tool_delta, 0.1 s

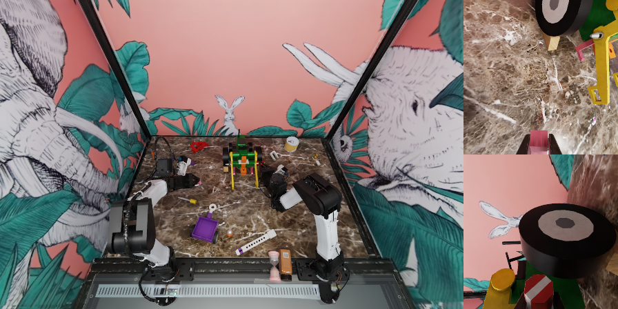R 164 789 583, -27 8 96, 0 100 -8, 18. L -156 783 480, 61 64 48, 79 -55 -27, 13. Camera 880, 1 77 63, 100 -2 0

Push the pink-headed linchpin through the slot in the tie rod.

R503500499500501501482 L521526509490510535487
